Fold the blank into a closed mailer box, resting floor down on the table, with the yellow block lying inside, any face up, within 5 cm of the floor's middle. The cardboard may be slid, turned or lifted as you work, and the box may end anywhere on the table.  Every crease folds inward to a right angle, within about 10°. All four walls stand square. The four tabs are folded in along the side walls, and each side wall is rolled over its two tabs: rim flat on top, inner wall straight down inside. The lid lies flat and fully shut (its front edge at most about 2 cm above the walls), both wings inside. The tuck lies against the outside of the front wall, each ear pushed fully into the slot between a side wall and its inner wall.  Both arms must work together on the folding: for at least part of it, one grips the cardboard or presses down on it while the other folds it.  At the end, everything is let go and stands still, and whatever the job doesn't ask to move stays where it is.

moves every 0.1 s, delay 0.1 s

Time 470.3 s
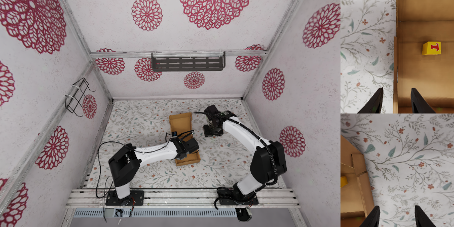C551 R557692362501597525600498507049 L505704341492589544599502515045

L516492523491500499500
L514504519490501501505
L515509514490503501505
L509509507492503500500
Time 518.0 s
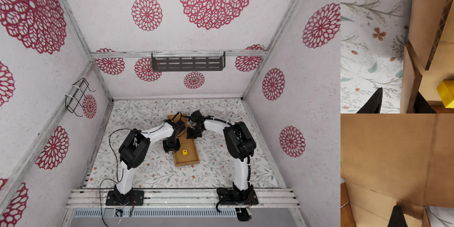C551 R525721373458591507590541513000 L499717344503599486599499515043

L511481508508501480506
L510484507508501481500
L510487507507501481500
L510487506507501481500
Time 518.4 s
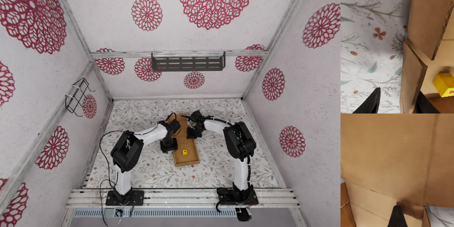C551 R525721373458591507590541513000 L498716344517598489598485515049

L510486508508501481500
L511484508508501481500
L511484508508501481500
L510484508508501485500
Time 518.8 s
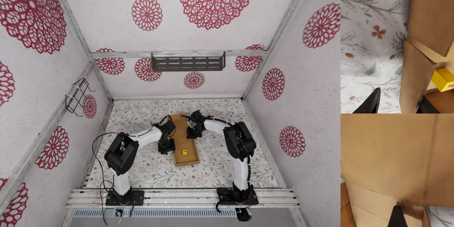C551 R525721373458591507590541513000 L498717343530595491595472516049

L510484508507501489500
L510484508506501492500
L510485508506501493500
L508486507506501494500
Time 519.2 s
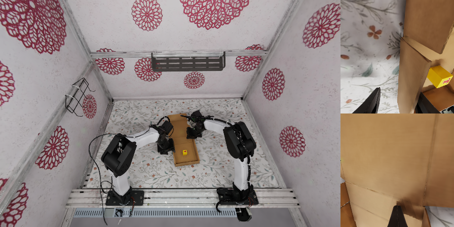C551 R525721373458591507590541513000 L498716343536593492593466515049

L507486507505501495500
L506486506505500495500
L506486506505500495500
L506486506505500496500
L506486506505500496500
L506486506505500496500
L506486506505500496500
L506486506505500496500
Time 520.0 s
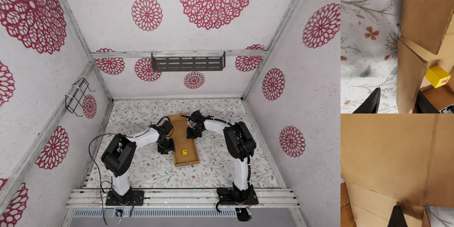C551 R525721373458591507590541513000 L499716344537593492592465515049

L506487505505500496500
L505491504503500497500
L503496502
L502500501
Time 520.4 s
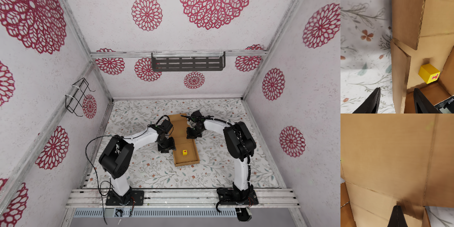C551 R525721373458591507590541513000 L500713345539592496591461513049

L502500501
L502500501
L502500501
L502500501
L502500501
L502500501
hold
L499493500501500501500
L496487500502499502500
L494481500502499503500
L491476499503499504500
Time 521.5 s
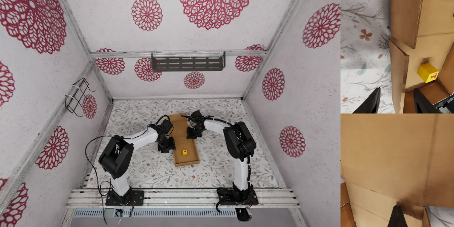C551 R525721373458591507590541513000 L500712345540592496591461513049

L494474501506498506494
L497476501507497508494
L499478502508496510488
L501479501508496511488
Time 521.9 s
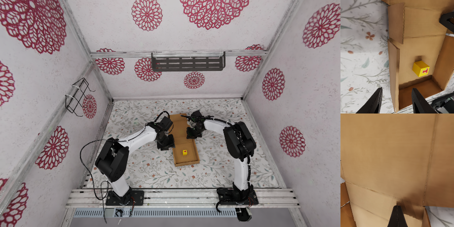C551 R525721373458591507590541513000 L499705346537593502592463513042

L505486502507496512488
L508492503506496514488
L510498504505496515488
L511506504503496517488
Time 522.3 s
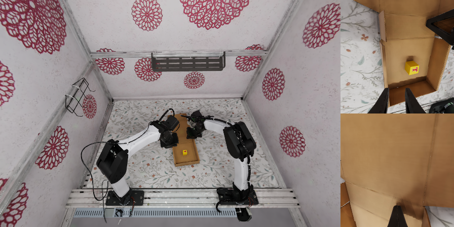C551 R525721373458591507590541513000 L504699347530595510594469511023

L508512503502495518488
L508512503503495518491
L502518502502496514493
L497526501501497510495
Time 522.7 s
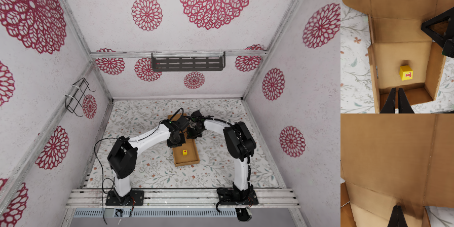C551 R525721373458591507590541513000 L510700348519597513597479512005

L492533500500497508500
L493538500500498507500
L494537500501499506500
L496533502501499505500
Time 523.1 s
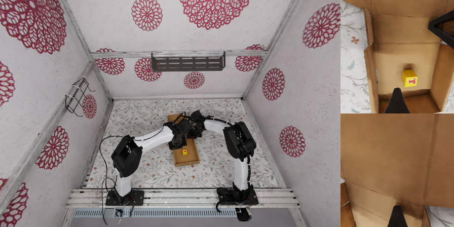C551 R525721373458591507590541513000 L510707348515598513598484513000

L496528502501499504500
L497527503501499503500
L495528501501499504500
L495527500501499504500
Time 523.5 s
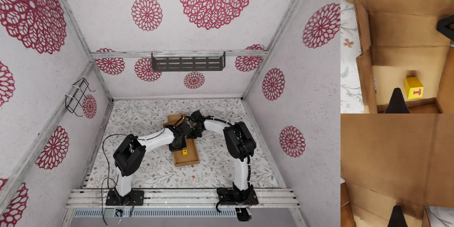C551 R525721373458591507590541513000 L511713348515598514598483513000

L495524500501499504500
L495520500501499504500
L494519500500499505500
L494519499500499505500
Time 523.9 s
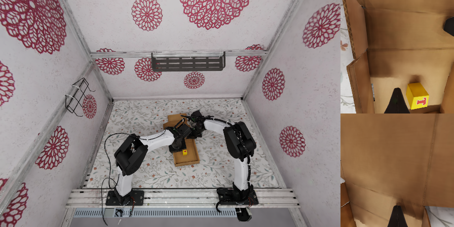C551 R525721373458591507590541513000 L511716348515598514598483513000

L493520498500499505500
L492520498500499505500
L492519498500499505500
L492517499500499506500
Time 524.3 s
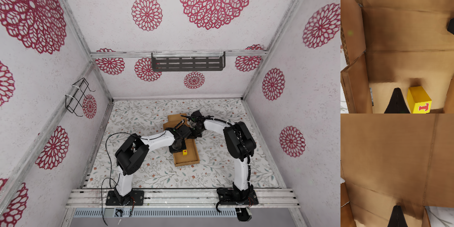C551 R525721373458591507590541513000 L511718349516598515598482513000

L493515498500499506500
L492514498500499506500
L492513498500499505500
L492512498500500505500
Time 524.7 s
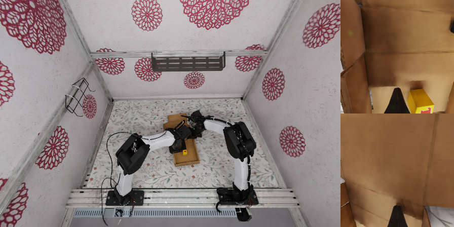C551 R525721373458591507590541513000 L511720349515598515598483514000

L492512497499500505500
L492512497499500505500
L492512497499500505500
L492512496499500505500
L493512496499500505500
L493512496499500505500
L492512496499500505500
L492512497499500505500
R500496500 L492514496499500505500
R500493500 L491515495499500505500
R500490500 L491516495499500505500
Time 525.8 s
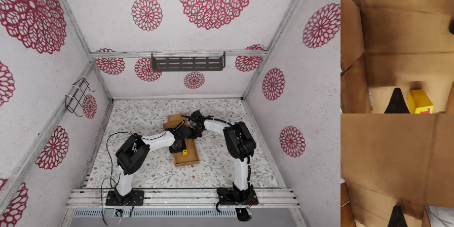C551 R525721373458591507590541513000 L511720349515598515598482514000

R500486500 L490517495499500505500
R502480500 L491515496499500505500
R504474500 L492515496499500505500
R505468500 L492514496499500505500
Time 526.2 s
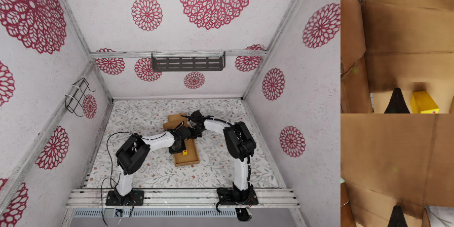C551 R526721373459591507591540513000 L510721348515598515598483514000

R506462501500500501500 L492515496499500505500
R508453503502500500524 L491516496499500505500
R510445504503500500524 L491516496499500505500
R514440505505501499515 L492515496499500505500
